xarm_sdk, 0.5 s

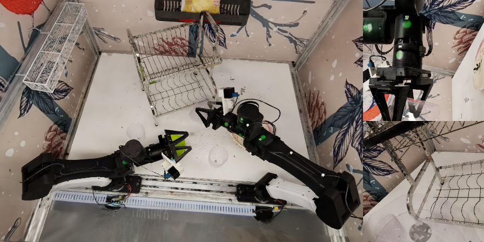R 254 -35 259, 57 80 -20, 68 -59 -44, 72. L 118 25 236, 37 -92 11, -15 -18 -97, 89. Camera -176 32 951, 47 2 -88, 7 -100 1
right.set_servo_cartesian([253.7, -34.7, 259.4, -114.2, -61.4, -14.3])
right.set_gripper_position(678)
left.set_servo_cartesian([118.2, 25.2, 236.1, -83.4, -11.7, -159.4])
left.set_gripper_position(839)

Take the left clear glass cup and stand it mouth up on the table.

right.set_servo_cartesian([214.2, -47.5, 259.6, -113.5, -31.7, -14.4])
right.set_gripper_position(294)
left.set_servo_cartesian([122.6, 31.5, 261.1, -77.6, -11.4, -158.3])
left.set_gripper_position(850)
